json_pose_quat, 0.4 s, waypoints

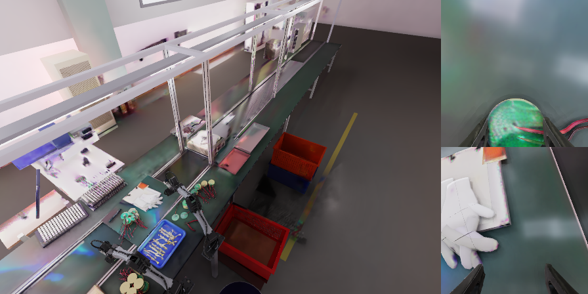R 626 -336 78, 70 16 -69, -2 -97 -25, 65. L 595 305 5, 43 12 -89, 26 -97 0, 59. Camera -429 343 1705, 41 -61 -68, -83 -56 0
{"right": {"position": [0.626, -0.336, 0.078], "rotation": [0.112, -0.918, 0.058, -0.376], "gripper": 0.065}, "left": {"position": [0.595, 0.305, 0.005], "rotation": [0.031, -0.965, -0.127, -0.227], "gripper": 0.059}}

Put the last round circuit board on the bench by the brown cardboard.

{"right": {"rotation": [0.111, -0.918, 0.058, -0.377]}, "left": {"position": [0.606, 0.308, 0.040], "rotation": [0.034, -0.957, -0.126, -0.260], "gripper": 0.048}}
